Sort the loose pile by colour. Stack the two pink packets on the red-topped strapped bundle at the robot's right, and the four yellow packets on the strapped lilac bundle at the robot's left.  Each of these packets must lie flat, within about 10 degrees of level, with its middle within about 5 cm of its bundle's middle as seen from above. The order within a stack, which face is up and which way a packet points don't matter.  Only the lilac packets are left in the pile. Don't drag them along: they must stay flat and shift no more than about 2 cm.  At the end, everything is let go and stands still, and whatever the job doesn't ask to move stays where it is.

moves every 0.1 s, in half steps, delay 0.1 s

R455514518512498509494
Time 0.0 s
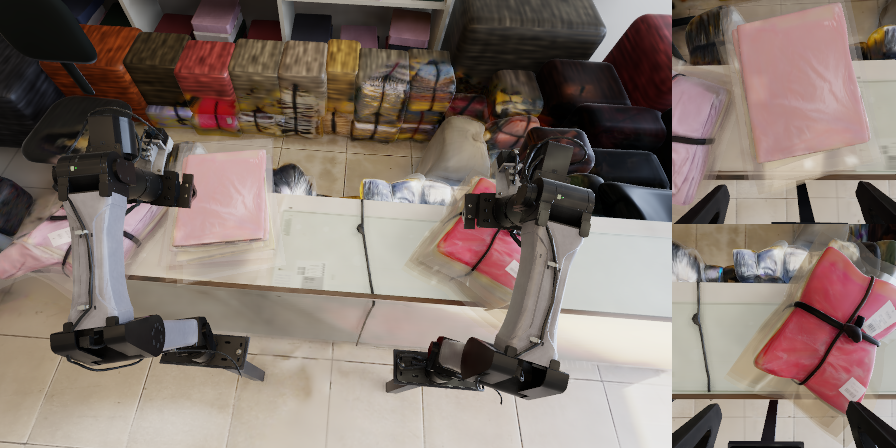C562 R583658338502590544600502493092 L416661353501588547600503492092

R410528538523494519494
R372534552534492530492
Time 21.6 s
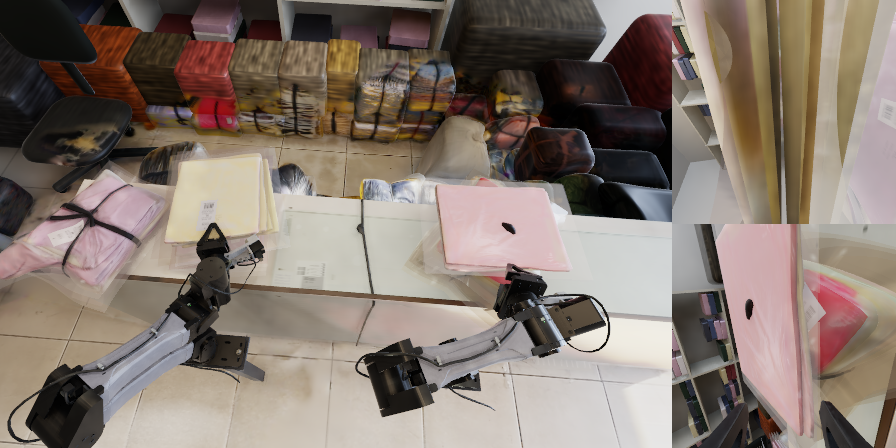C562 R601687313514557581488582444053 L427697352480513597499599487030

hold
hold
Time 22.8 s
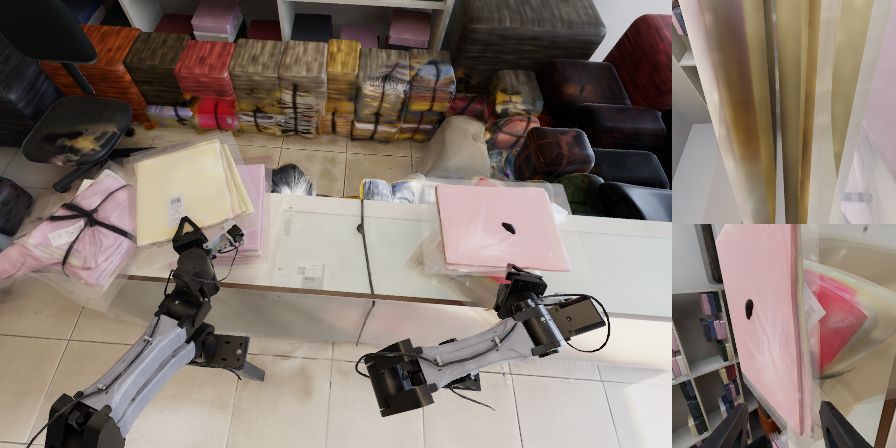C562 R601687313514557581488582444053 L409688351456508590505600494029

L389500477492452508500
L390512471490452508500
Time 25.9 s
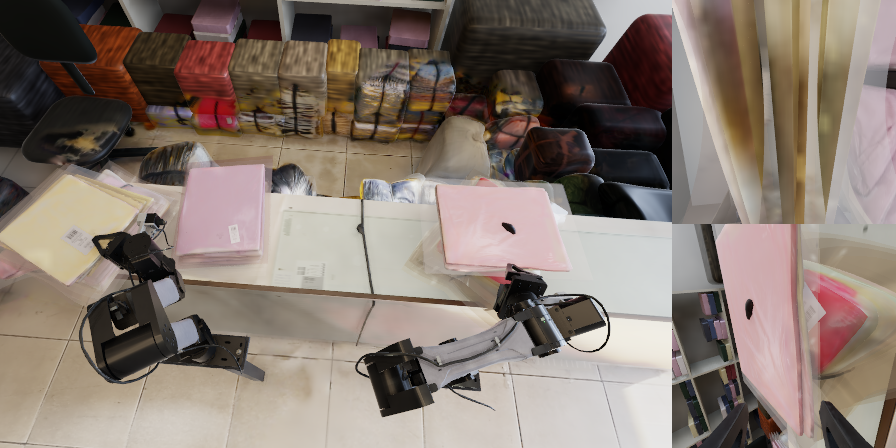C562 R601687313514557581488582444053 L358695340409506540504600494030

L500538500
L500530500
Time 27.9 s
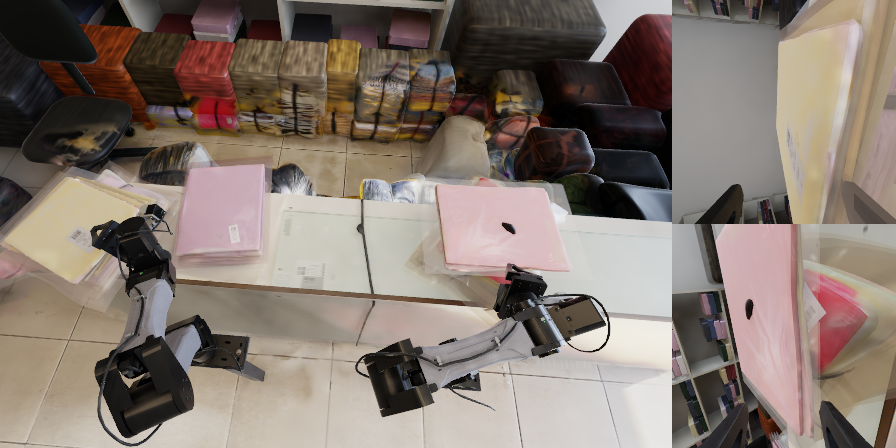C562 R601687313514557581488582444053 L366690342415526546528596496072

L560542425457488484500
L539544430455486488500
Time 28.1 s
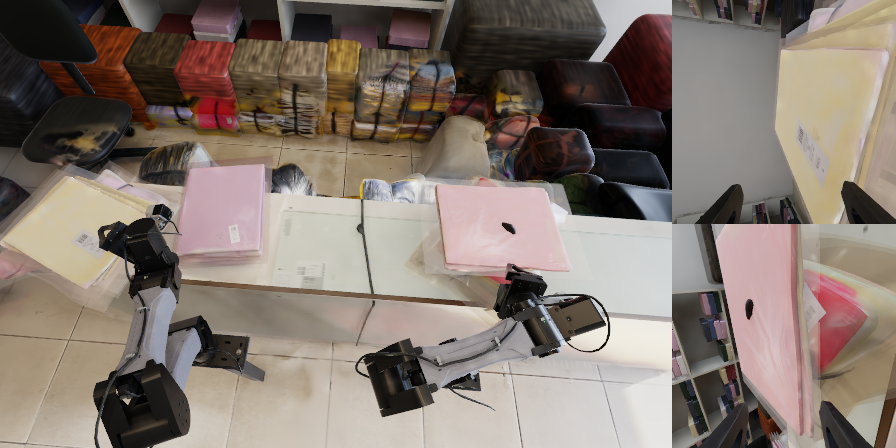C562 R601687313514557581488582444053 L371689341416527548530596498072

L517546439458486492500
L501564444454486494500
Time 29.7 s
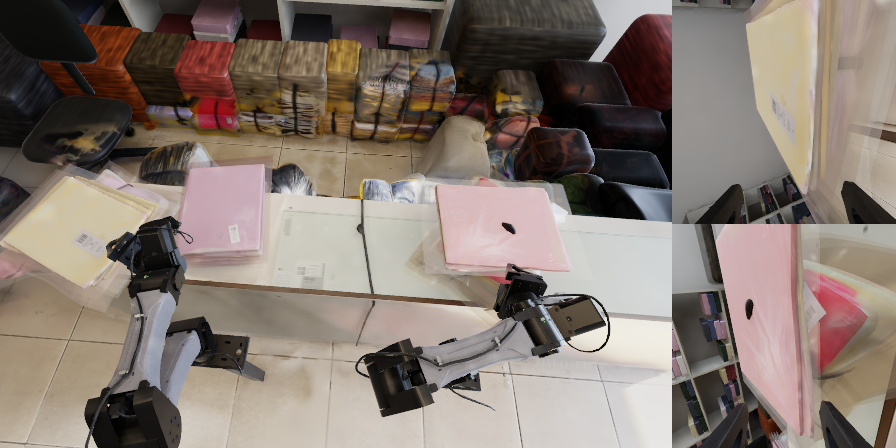C562 R601687313514557581488582444053 L375694332415539536534592482072

hold
hold
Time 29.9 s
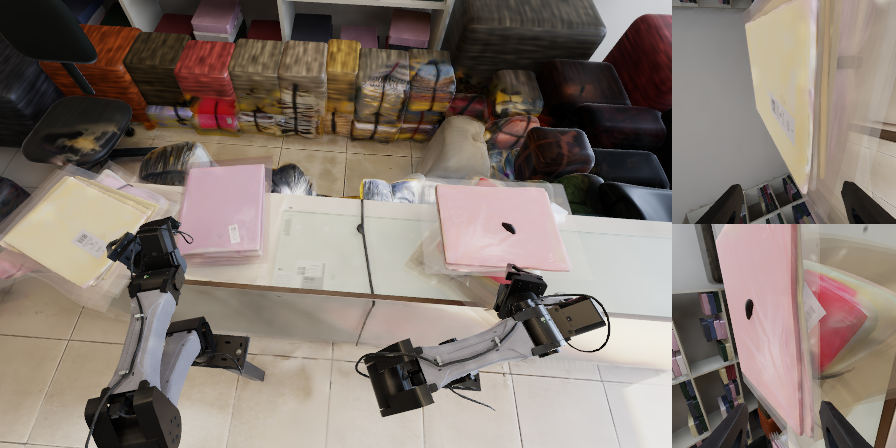C562 R601687313514557581488582444053 L375694332415539536534592482072

hold
hold
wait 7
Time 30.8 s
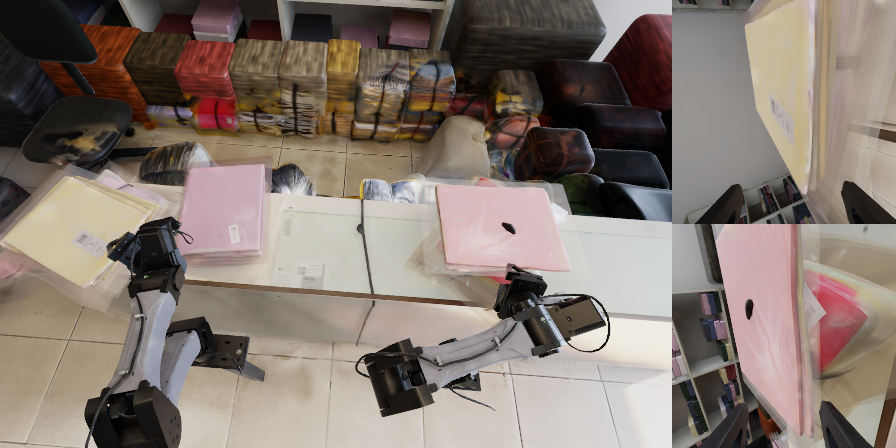C562 R601687313514557581488582444053 L375694332415539536534592481072

hold
hold
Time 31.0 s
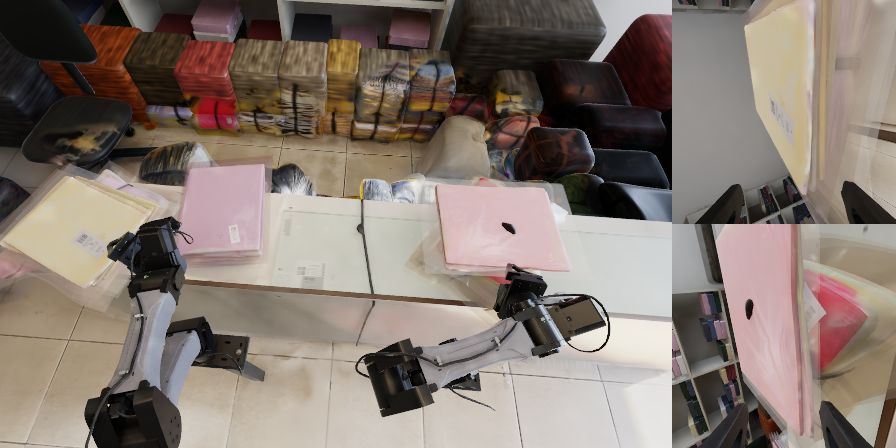C562 R601687313514557581488582444053 L375695332416539537534592481072

done
